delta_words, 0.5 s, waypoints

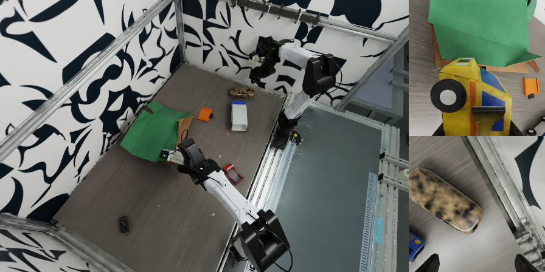R 297 814 834, -15 97 21, 83 1 56, 74. L -83 777 355, -37 74 56, 26 -50 83, 49. Camera 944, 0 87 50, 100 0 0

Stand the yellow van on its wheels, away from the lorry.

R right 0 tipaway 0 open 1 L left 103 down 32 near 113 tipaway 28 ccw 22 tipright 5 close 13
